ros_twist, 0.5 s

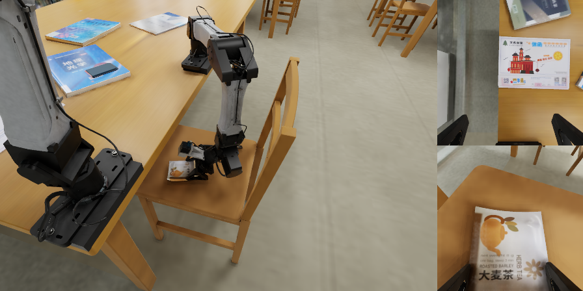R -60 -1 -269, 72 26 -65, 38 -92 5, 82. L 272 358 310, 45 0 -89, 2 -100 1, 95. Camera -289 466 391, 17 -67 -72, -96 -28 3

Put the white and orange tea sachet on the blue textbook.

right_twist: {linear: {x: 0.000, y: 0.001, z: 0.001}, angular: {x: 0.00, y: 0.00, z: 0.00}}
right_gripper: {position: 0.078}
left_twist: {linear: {x: 0.000, y: 0.000, z: 0.000}, angular: {x: 0.00, y: 0.00, z: 0.00}}
left_gripper: {position: 0.095}
